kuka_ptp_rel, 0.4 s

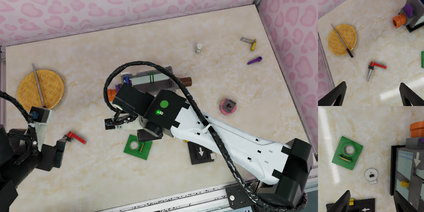R joints 49 112 100 -63 0 -38, 287 20 147, 15 20 -97, 99 -7 14, 65. L joints -2 63 60 -53 5 25, 286 274 219, 55 -11 -83, -44 -88 -18, 79. Camera 156 3 767, 27 -6 -96, -21 -98 0

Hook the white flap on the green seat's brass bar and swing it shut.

R: PTP_REL {A1 0.53, A2 10.70, A3 9.01, A4 -6.99, A5 4.95, A6 -2.78}
R: GRIP(63.3)
L: PTP_REL {A1 -0.05, A2 -0.02, A3 -0.02, A4 -0.13, A5 -0.05, A6 -0.07}
L: GRIP(78.1)
